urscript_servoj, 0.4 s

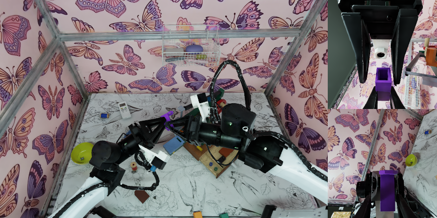R joints 52 72 76 -14 -16 64, 208 55 415, 34 92 -17, 30 -28 -91, 35. L joints -29 54 33 46 31 83, 230 79 408, 43 -82 39, 28 -28 -92, 17. Camera -108 70 880, 64 1 -77, 0 -100 -2
servoj([0.9144, 1.2607, 1.3264, -0.2451, -0.2842, 1.1242]) # right
rq_move(157) # right
servoj([-0.5128, 0.9338, 0.5788, 0.8107, 0.5423, 1.4531]) # left
rq_move(207) # left

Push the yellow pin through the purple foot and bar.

servoj([0.8537, 1.1261, 1.2537, -0.3215, -0.3295, 1.0865]) # right
rq_move(155) # right
servoj([-0.4272, 0.8053, 0.4774, 0.7914, 0.5828, 1.3234]) # left
rq_move(247) # left
